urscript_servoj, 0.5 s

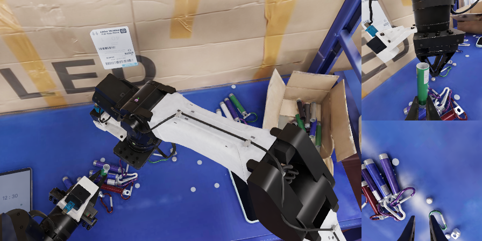R joints 41 131 111 -58 -3 -5, 366 100 49, 12 17 -98, 72 -69 -4, 21. L joints 19 107 12 80 61 33, 317 182 76, 72 -68 -13, -68 -66 -32, 12. Camera 56 65 748, 47 -9 -88, -20 -98 0
servoj([0.7139, 2.2817, 1.9333, -1.0186, -0.0519, -0.0851]) # right
rq_move(199) # right
servoj([0.3312, 1.8668, 0.2056, 1.3884, 1.0705, 0.5679]) # left
rq_move(224) # left

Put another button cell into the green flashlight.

servoj([0.7105, 2.2319, 1.8206, -0.8682, -0.0265, -0.0825]) # right
servoj([0.3306, 1.8700, 0.2061, 1.3446, 1.0422, 0.5725]) # left
rq_move(255) # left
